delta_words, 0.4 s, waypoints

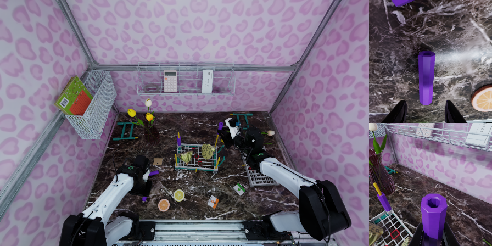R 176 652 484, -61 22 76, 78 2 62, 19. L -214 831 238, 0 100 1, 99 0 -14, 44. Camera 886, -1 77 63, 100 1 0

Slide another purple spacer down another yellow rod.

R left 2 down 1 tipaway 2 ccw 1 tipleft 1 close 19 L right 0 open 1
